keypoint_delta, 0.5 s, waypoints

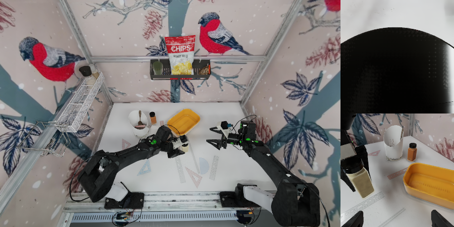R 222 660 404, -88 29 37, 39 3 92, 80. L 65 743 361, 77 62 16, 18 3 -98, 42. Camera 880, 0 76 65, 100 0 0

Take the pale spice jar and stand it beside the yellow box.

R438500528509508452467505456 L535487580482498447519504411
